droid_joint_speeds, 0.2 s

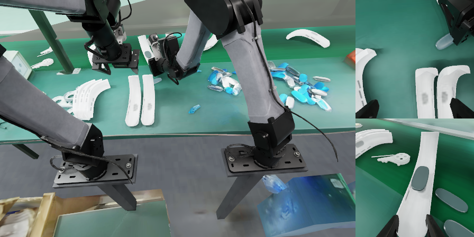R joints 34 131 64 46 2 -1, 474 85 36, 79 48 -37, 52 -85 2, 37. L joints -13 77 56 -46 -3 -8, 298 172 125, 37 -2 -93, -7 -100 0, 91. Camera -203 4 458, 64 -1 -77, -5 -100 -3

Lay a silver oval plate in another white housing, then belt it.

[0.00, 0.20, 0.32, -0.13, 0.00, -0.01, 1.00, 0.00, 0.00, 0.00, 0.00, 0.00, 0.00, 0.00]
